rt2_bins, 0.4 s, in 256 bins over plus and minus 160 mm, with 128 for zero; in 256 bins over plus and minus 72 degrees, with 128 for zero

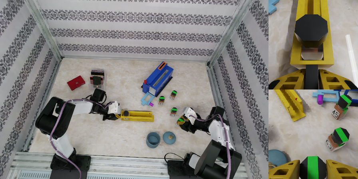R 230 -278 100, 42 64 -64, 85 -52 5, 30. L 273 78 30, 1 -76 -65, -100 0 -2, 12. Camera -121 -27 954, 53 2 -85, 5 -100 1

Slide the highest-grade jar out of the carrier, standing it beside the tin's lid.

0 120 110 127 128 128 115 255 128 128 128 128 128 128 255
